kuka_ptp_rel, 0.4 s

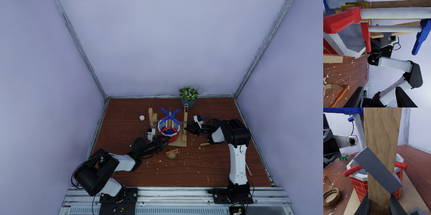R joints 7 133 51 89 -77 16, 380 -89 99, 10 100 1, 99 -9 -14, 27. L joints -35 87 17 61 28 -86, 258 35 151, 47 -88 -12, 6 -10 99, 50. Camera -104 50 895, 64 3 -77, 1 -100 -3

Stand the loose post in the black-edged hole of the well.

R: PTP_REL {A1 -0.20, A2 -0.35, A3 -1.07, A4 -0.67, A5 -0.41, A6 -6.45}
R: GRIP(24.5)
L: GRIP(50.3)
